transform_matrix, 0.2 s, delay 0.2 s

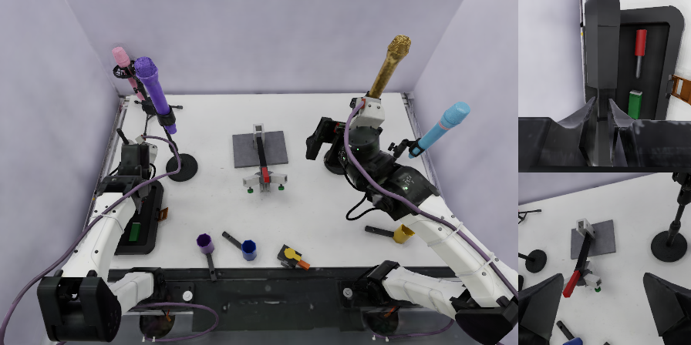R 289 -149 335, 91 16 -37, 4 -95 -31, 92. L 253 390 164, 50 47 -73, 2 -85 -53, 14. Camera -157 12 948, 51 1 -86, -1 -100 -1
right matrix: 0.402 0.044 0.915 0.289 -0.268 -0.950 0.164 -0.149 0.876 -0.311 -0.370 0.335; gripper: 0.092
left matrix: 0.865 0.023 0.501 0.253 -0.250 -0.847 0.470 0.390 0.435 -0.532 -0.727 0.164; gripper: 0.014

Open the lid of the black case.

right matrix: 0.401 0.044 0.915 0.289 -0.268 -0.949 0.164 -0.149 0.876 -0.311 -0.369 0.335
left matrix: 0.822 -0.005 0.569 0.265 -0.336 -0.812 0.477 0.392 0.460 -0.583 -0.669 0.174
